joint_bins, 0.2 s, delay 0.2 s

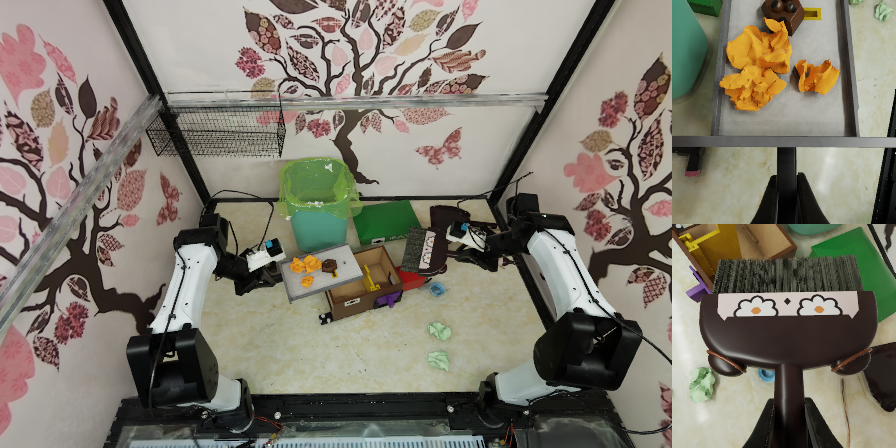R joints -10 88 82 -67 -32 -78, 331 -272 211, 33 49 -81, 92 -34 17, 22. L joints 7 85 76 -76 37 76, 273 236 197, 14 -58 -81, -95 -32 6, 12. Camera -124 62 889, 64 0 -76, -2 -100 -1

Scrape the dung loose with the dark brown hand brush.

113 122 113 138 124 131 0 113 129 141 131 127 101 0
